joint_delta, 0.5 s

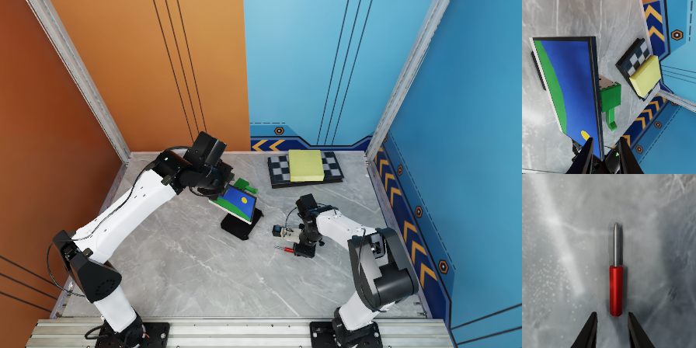R joints 17 92 50 -42 -12 -57, 254 -193 33, 3 22 -98, 97 -26 -2, 27. L joints -39 101 109 -62 -3 -94, 353 31 287, 49 -34 -80, 66 -45 60, 24. Camera -126 -66 896, 64 0 -77, 0 -100 0

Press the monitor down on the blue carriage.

R387435424606275403506 L500500500500500500501
